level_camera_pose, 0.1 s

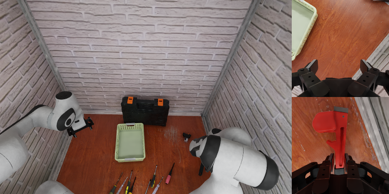R 426 1086 441, 4 100 -4, 89 -5 -45, 21. L -370 843 497, 0 100 0, -83 0 -56, 85. Camera 1157, 1 73 69, 100 -1 0
R607772360504600496589495455021 L408711374500600500417500444085

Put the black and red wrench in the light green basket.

R594763366500600500591500459000
